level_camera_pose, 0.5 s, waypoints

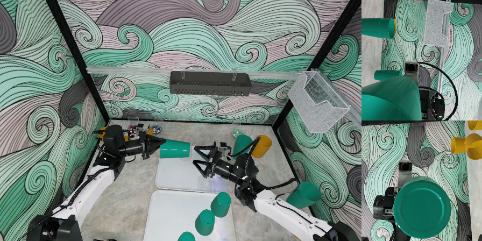R 67 583 364, -86 2 51, 1 100 -3, 92. L -65 547 406, 95 8 30, 6 -100 7, 6. Camera 852, 1 72 69, 100 -1 0
R517646341414502551501600497092 L484637351595508530506400507006

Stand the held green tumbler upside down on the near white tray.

R517646341414502550501600498093 L484635352595506529505400503000
